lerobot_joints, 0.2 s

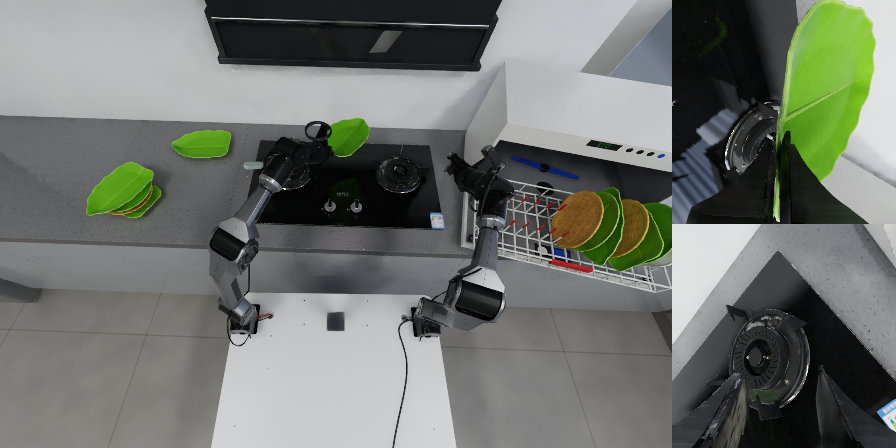R joints -18 76 -78 21 52 27, 371 -350 203, 74 4 -67, -50 -63 -59, 40. L joints -31 102 -112 -5 55 -96, 427 28 216, 62 -41 -67, 64 -24 73, 4. Camera -177 6 865, 48 0 -88, 1 -100 1
{"right_j1.pos": -18.2, "right_j2.pos": 76.0, "right_j3.pos": -77.8, "right_j4.pos": 20.5, "right_j5.pos": 52.0, "right_j6.pos": 27.2, "right_grip.pos": 40, "left_j1.pos": -30.5, "left_j2.pos": 102.3, "left_j3.pos": -111.8, "left_j4.pos": -5.3, "left_j5.pos": 55.2, "left_j6.pos": -96.0, "left_grip.pos": 4}

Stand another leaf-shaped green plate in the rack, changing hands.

{"right_j1.pos": -12.2, "right_j2.pos": 75.4, "right_j3.pos": -76.9, "right_j4.pos": 20.5, "right_j5.pos": 50.4, "right_j6.pos": 34.2, "right_grip.pos": 40, "left_j1.pos": -37.0, "left_j2.pos": 106.2, "left_j3.pos": -115.7, "left_j4.pos": 0.7, "left_j5.pos": 54.0, "left_j6.pos": -102.7, "left_grip.pos": 0}
